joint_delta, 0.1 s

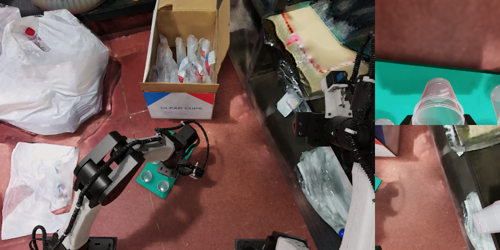R joints -13 76 99 -83 -6 -12, 272 -324 466, 50 -1 -87, 1 -100 1, 94. L joints -43 131 75 -34 -1 68, 278 24 56, 0 1 -100, -93 36 1, 40. Camera 17 -36 1055, 39 1 -92, 1 -100 0

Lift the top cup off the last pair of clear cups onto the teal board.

L497496502495500498494
